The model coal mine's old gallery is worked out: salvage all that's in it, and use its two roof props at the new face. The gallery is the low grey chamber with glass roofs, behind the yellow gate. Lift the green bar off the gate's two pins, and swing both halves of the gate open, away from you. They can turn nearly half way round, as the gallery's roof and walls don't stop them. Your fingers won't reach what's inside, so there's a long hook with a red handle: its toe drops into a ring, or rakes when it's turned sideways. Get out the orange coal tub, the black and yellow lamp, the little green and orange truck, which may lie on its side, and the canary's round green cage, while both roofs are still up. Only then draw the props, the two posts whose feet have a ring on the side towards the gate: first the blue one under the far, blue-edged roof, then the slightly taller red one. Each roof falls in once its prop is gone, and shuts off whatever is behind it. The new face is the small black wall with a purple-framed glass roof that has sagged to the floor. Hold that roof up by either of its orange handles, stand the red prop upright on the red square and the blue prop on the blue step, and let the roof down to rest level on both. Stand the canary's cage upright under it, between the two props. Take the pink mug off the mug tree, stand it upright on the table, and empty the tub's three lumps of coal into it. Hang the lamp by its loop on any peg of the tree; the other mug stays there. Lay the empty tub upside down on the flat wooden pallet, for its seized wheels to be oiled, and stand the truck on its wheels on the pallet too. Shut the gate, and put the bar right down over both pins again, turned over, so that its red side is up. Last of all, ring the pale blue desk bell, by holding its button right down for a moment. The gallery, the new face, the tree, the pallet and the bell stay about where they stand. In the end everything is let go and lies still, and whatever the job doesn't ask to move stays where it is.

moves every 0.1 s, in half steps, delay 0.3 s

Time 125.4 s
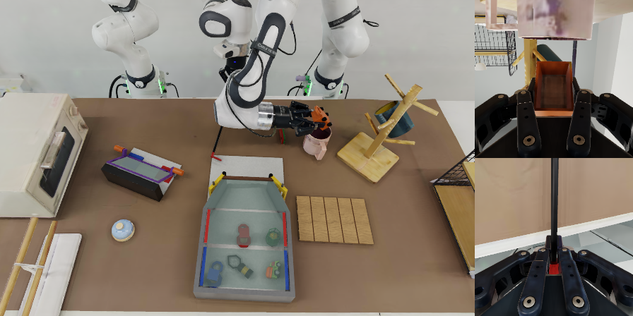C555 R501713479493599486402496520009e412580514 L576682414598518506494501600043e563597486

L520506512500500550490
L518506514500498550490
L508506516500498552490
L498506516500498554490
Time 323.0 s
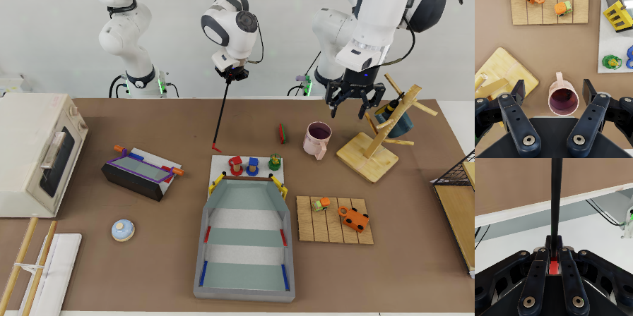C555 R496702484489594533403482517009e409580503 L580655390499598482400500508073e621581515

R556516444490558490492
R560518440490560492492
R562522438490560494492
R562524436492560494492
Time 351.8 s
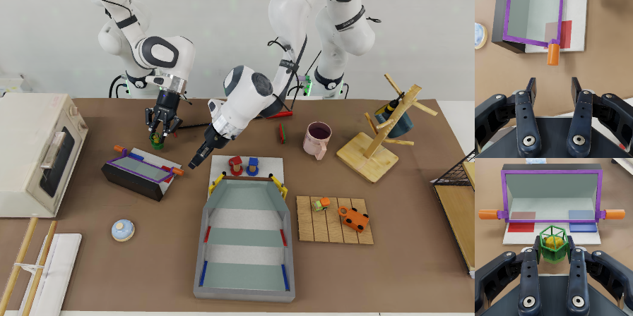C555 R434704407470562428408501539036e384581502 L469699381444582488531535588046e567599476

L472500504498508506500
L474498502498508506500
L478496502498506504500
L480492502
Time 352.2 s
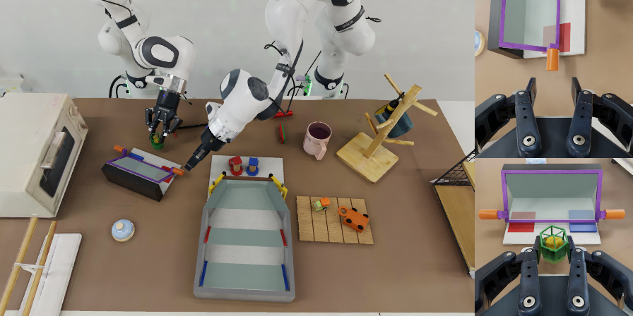C555 R434704407470562428408501539036e384581502 L466701381443581489535536587046e565601474

L484488504
L484486504
L486486506
L486488506
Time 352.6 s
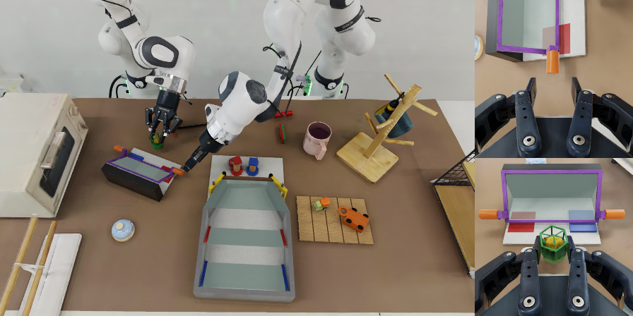C555 R434704407470562428408501539036e384581502 L465702380443581489536537586046e564602474

L488488506
L488488506
L488488506
L488488506
L488488506
L490490506
L492492504
L496494502
L498496502
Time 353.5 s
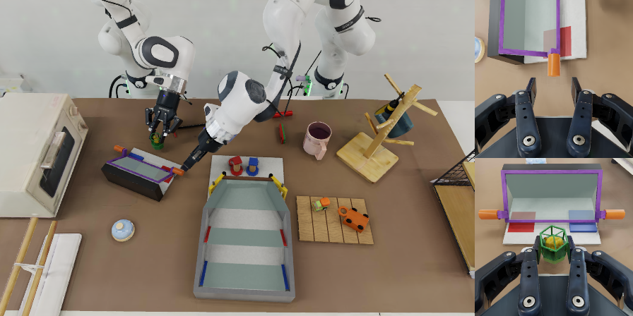C555 R434704407470562428408501539036e384581502 L464701381442581489536537585046e564602474

hold
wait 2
L492508502
L484520502
L474534502
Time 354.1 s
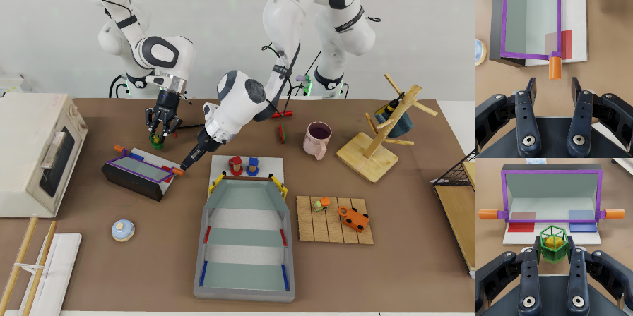C555 R434704407470562428408501539036e384581502 L463700381441580489536538585046e564602474

L468544498
L472540492
L474536488
L478530484
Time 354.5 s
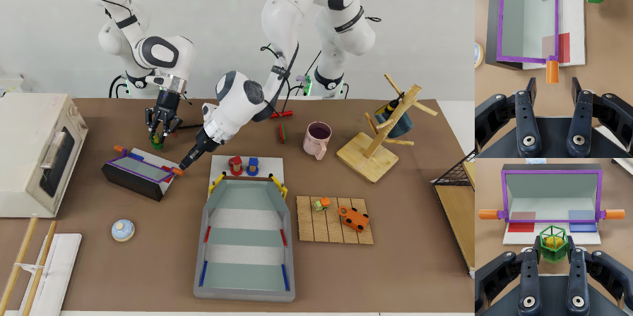C555 R434704407470562428408501539036e384581502 L460704383441580491537536586046e563604473

L480526486
L484520486
L486518486
L486516486
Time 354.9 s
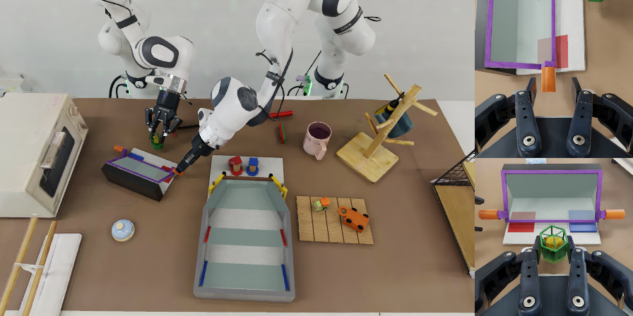C555 R434704407470562428408501539036e384581502 L458708382441581492537536586046e560607471

L486516486
L486518488
L486518488
L490514488
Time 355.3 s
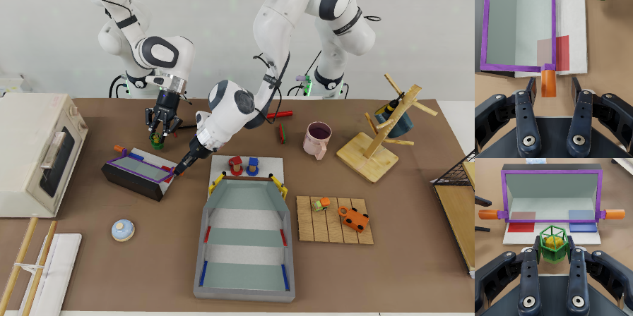C555 R434704407470562428408501539036e384581502 L456710382441581492537536586046e559608470

L494508488
L496504488
L498502488
L498502490
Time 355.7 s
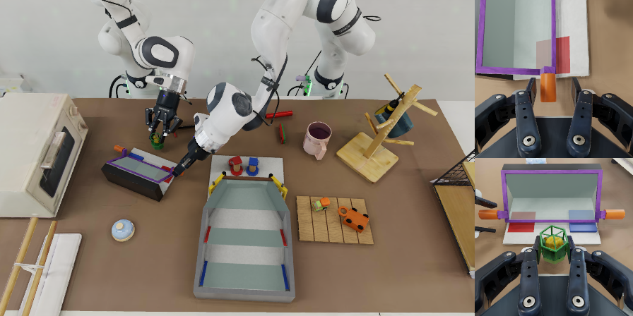C555 R434704407470562428408501539036e384581502 L455712382441581492537536586046e558610470

L498502490
L498504490
L498504490
L498504490
L498504490
L498504490
L498504492
L498502496
hold
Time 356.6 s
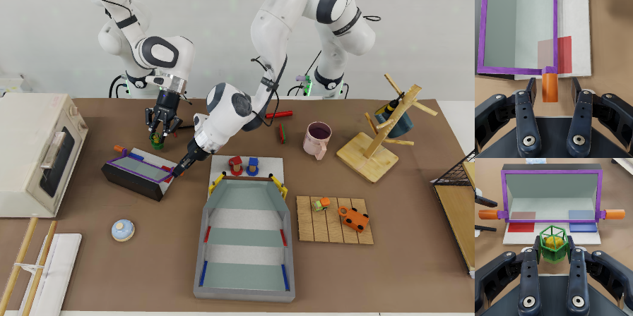C555 R434704407470562428408501539036e384581502 L455712381441580491537537585046e557610470

hold
hold
hold
L502500500500498500460
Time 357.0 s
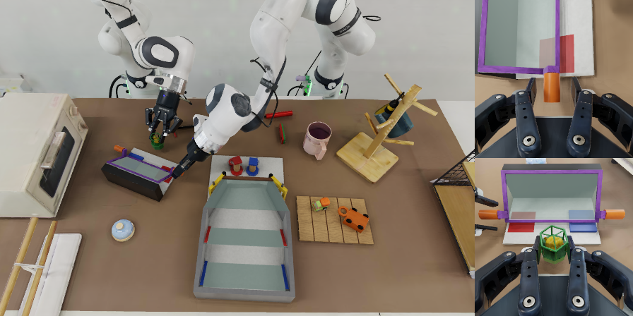C555 R434704407470562428408501539036e384581502 L454712381441580490536538585046e557611469

L502500500500498500460
L502500500502500500460
L502500502502500500469
L502502504502500500480
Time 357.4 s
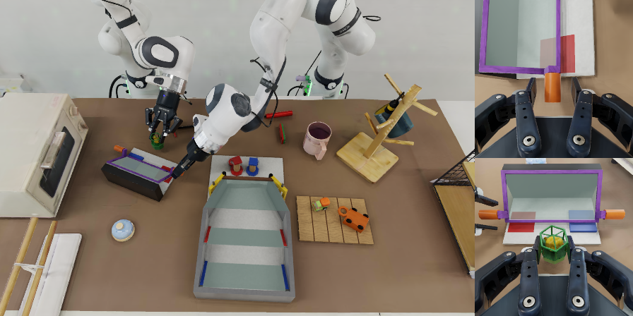C555 R434704407470562428408501539036e384581502 L454712380441580489536538585031e557611469

L502502504502500500480
L502502504502500500480
hold
hold
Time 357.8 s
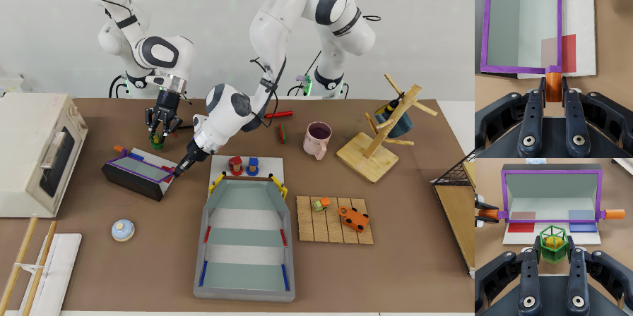C555 R434704407470562428408501539036e384581502 L454712380441580489536538585021e557610469

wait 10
L504490506504500500490
L504478510506500498490
L506462512508500498490
L506446514512500496490
L506432514514500494490
L506420512514500494490
L502416504512500492490
L500416498510498492490
L496420490510498492490
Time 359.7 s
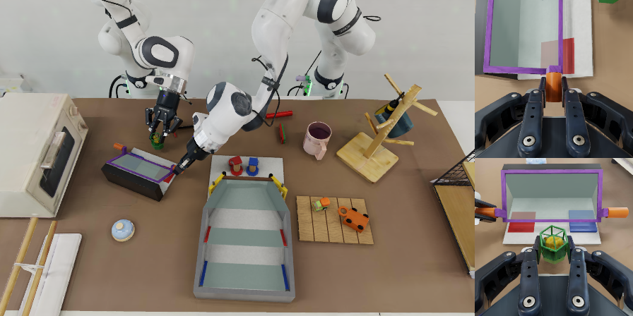C555 R434704407470562428408501539036e384581502 L455708381442581494537533587021e558609470

L494426486508498492490
L490434480508498492490
L490442476508498490490
L488452472510498488490
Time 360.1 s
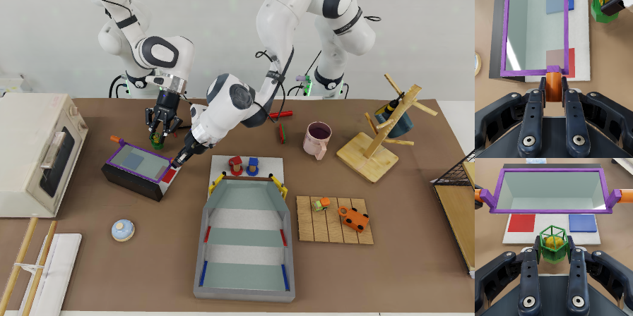C555 R434704407470562428408501539036e384581502 L455697381443582499538528588021e560607470

L488460472514498488490
L486466468514498488490
L486468464512498488490
L490478474508498488490
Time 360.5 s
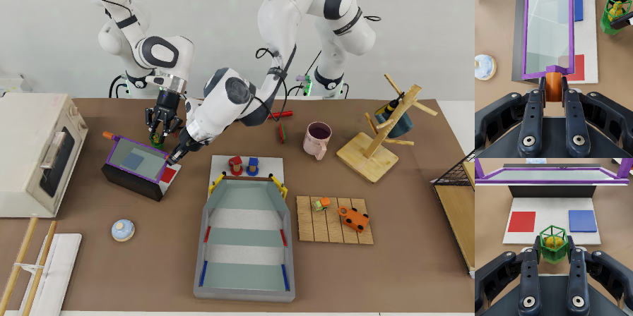C555 R434704407470562428408501539036e384581502 L453689376443582501538524589021e560609468

L494488484506498488490
L498496494504498488490
L502500502502498490490
L504502506502498490490
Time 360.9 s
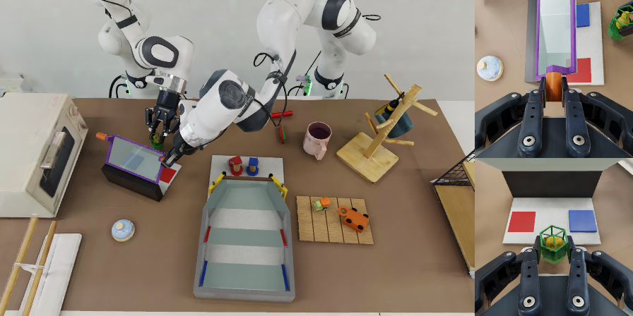C555 R434704407470562428408501539036e384581502 L450685371444583505538520590021e559614464

L504504508502498490490
L504504508502498490490
L504504508502498490490
L504504508502498490490
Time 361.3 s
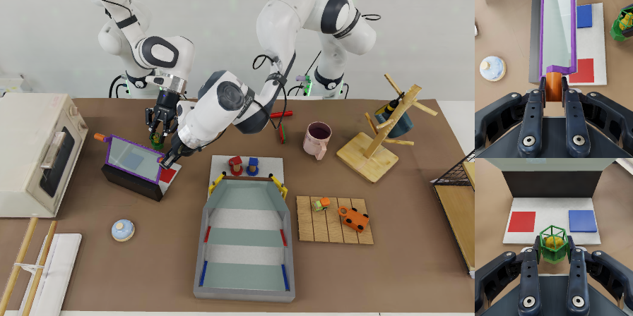C555 R434704407470562428408501539036e384581502 L450684371444583506538520590021e558616463

L504504508502498490490
L504504506500498490490
L502502504500498492490
hold
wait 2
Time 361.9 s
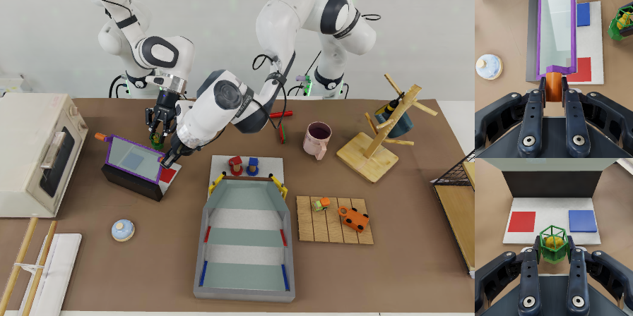C555 R434704407470562428408501539036e384581502 L451685372447584506538517591021e558616463

hold
hold
hold
hold
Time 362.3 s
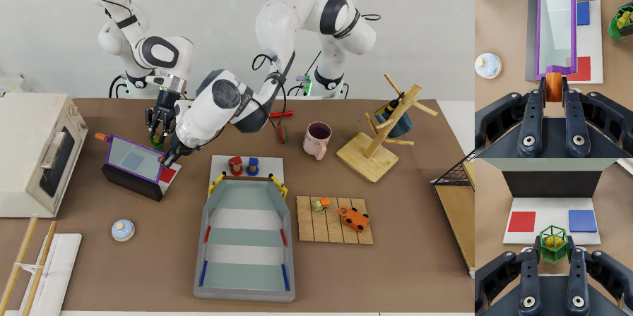C555 R435704407470562428408501539036e384581502 L451685372447585506538517591021e558616463

hold
hold
R494504484
R488508466
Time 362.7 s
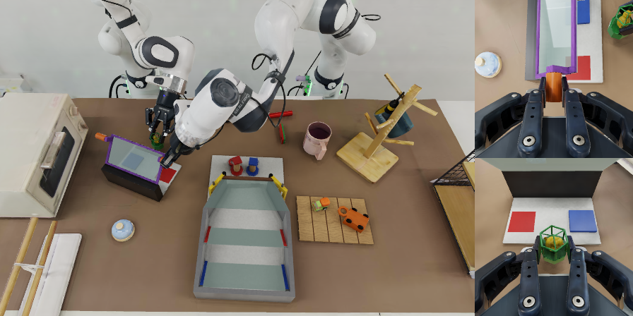C555 R435704407470562428408501539036e384581502 L451685372448585506538517591021e557616463

R482514444
R477520424
R473524418
R471524418
R478520438
R480518444
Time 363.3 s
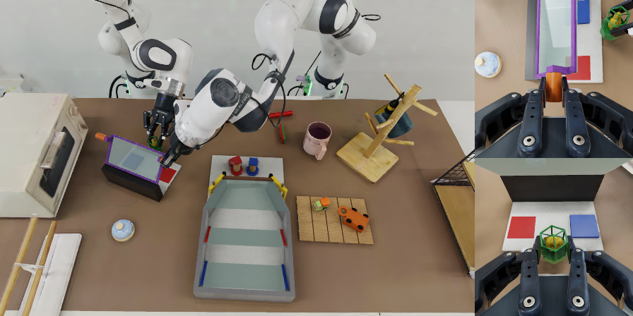C555 R432705401470562428408502540036e386581500 L451685372448585506538517591021e557616463

R482516450
R482514454
R480518458
R482520462
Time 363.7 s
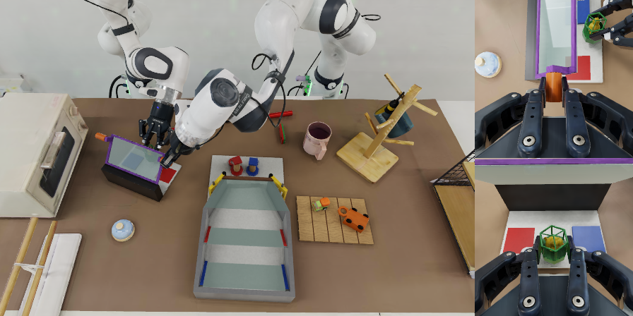C555 R430706394469562428408501540036e392581497 L451685372448585506538517591021e557616463

R484522466
R486520470
R488522476
R488524480
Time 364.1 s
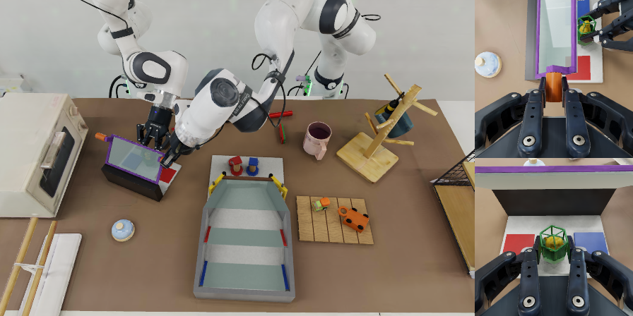C555 R429707391469562428408501540036e395581495 L451685372448585506538517591021e557616463

R488526482
R488522482
R490518482
R490512482
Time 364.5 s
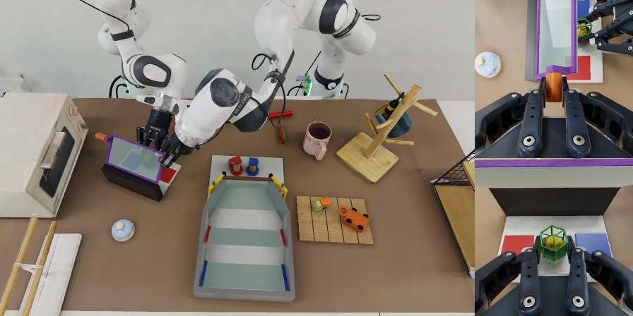C555 R429710390469562428408501540036e398581493 L451685372448585506538517591021e557616463

R490510484
R490508484
R490508484
R490508484
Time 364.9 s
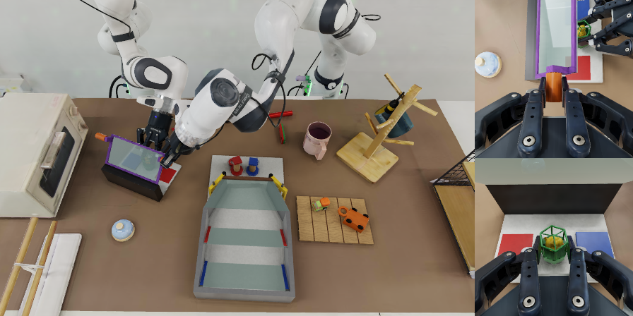C555 R429711390469562428409501540036e400581492 L451685372448585506538517591021e557616463

R490508484
R490508484
R490508488
R494508490
R498504496
hold
